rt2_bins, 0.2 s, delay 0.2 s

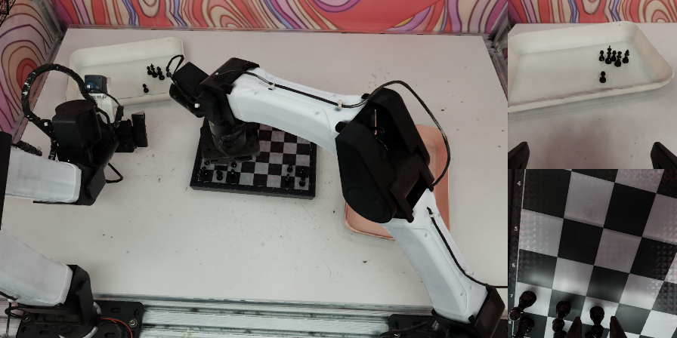R 309 74 46, 17 2 -98, 17 -98 1, 20. L 382 310 79, 91 5 -42, 4 -100 -2, 91. Camera -126 1 708, 53 4 -85, 5 -100 -1

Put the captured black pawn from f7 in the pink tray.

0 128 128 128 128 128 128 255 124 120 130 128 138 118 0
